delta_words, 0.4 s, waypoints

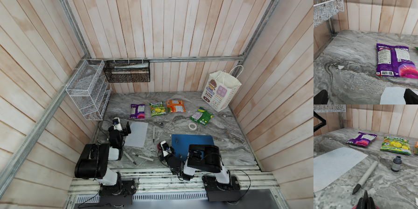R 13 827 346, -45 13 88, 89 -3 46, 7. L -270 786 483, -10 23 97, 99 -5 11, 94. Camera 905, -1 76 64, 100 2 0

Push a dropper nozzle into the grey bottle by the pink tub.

R down 12 away 1 tipleft 1 close 7 L right 0
